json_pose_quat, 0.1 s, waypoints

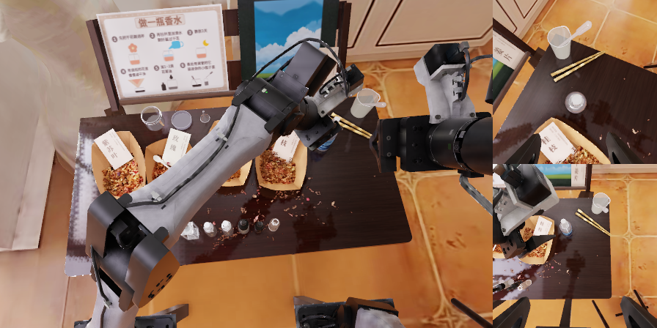R 275 -274 302, 47 1 -88, 1 -100 0, 92. L 390 -199 162, 27 -59 -76, -90 -43 1, 65. Camera 99 -27 701, 36 -2 -93, -7 -100 0
{"right": {"position": [0.275, -0.274, 0.302], "rotation": [0.003, -0.970, -0.004, -0.244], "gripper": 0.092}, "left": {"position": [0.390, -0.199, 0.162], "rotation": [0.189, 0.795, -0.499, 0.288], "gripper": 0.065}}

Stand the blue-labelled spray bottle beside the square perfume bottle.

{"right": {"position": [0.278, -0.274, 0.302], "rotation": [0.008, -0.970, -0.007, -0.243]}, "left": {"position": [0.392, -0.202, 0.165], "rotation": [0.192, 0.791, -0.498, 0.298]}}
